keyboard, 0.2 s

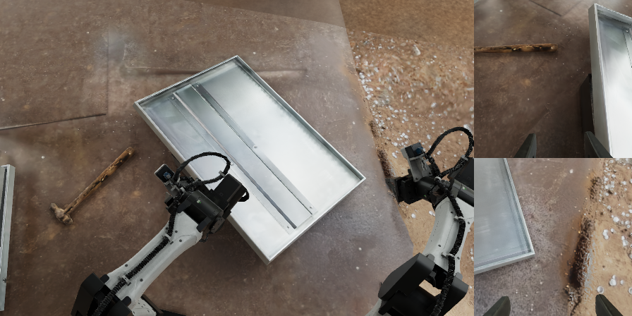R 448 941 360, -25 76 60, 93 1 37, 69. L -155 873 300, -55 60 58, 69 -6 72, 40. Camera 1081, 0 91 40, 100 0 0

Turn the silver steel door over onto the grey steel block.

esc
